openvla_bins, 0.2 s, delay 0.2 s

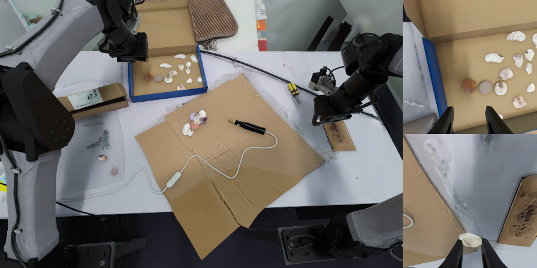R 348 -38 572, -4 45 89, 98 -15 12, 23. L -196 -240 617, 6 4 100, 100 0 -6, 40. Camera 564, 3 -43 -90

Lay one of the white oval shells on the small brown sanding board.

152 129 129 127 132 134 59 128 128 128 128 128 128 108
